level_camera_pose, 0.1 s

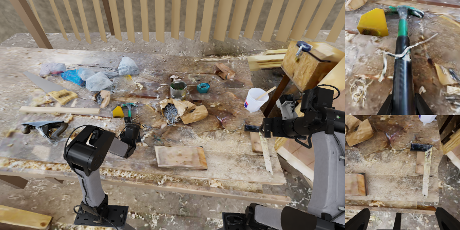R 396 526 357, 1 87 49, 100 1 -5, 92. L -218 829 533, -18 58 80, 97 0 23, 30. Camera 852, 2 78 62, 100 -2 0
R599632339501587549600501495092 L446707383482558580597500523030

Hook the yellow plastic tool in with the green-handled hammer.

L445707383481558579597501523000
